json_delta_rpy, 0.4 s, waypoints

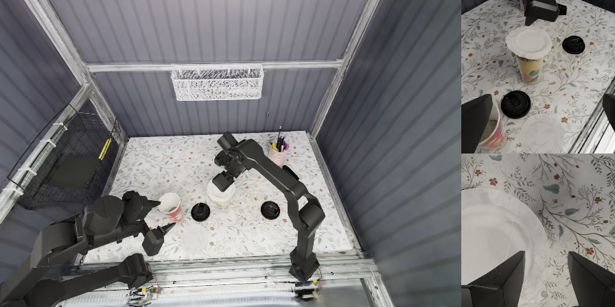R 317 -44 197, 22 23 -95, 73 -69 0, 32. L 111 156 325, 50 -62 -60, -77 -64 1, 84. Camera -129 -42 898, 63 -1 -78, -2 -100 -1

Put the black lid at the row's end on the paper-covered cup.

{"right": {"position": {"x": 7.6, "y": -7.0, "z": 17.1}, "rotation": {"roll": 0.0, "pitch": -0.2, "yaw": 0.2}, "grip": 1.00}, "left": {"position": {"x": 0.1, "y": -0.4, "z": 0.6}, "rotation": {"roll": -0.2, "pitch": 0.0, "yaw": 0.1}}}
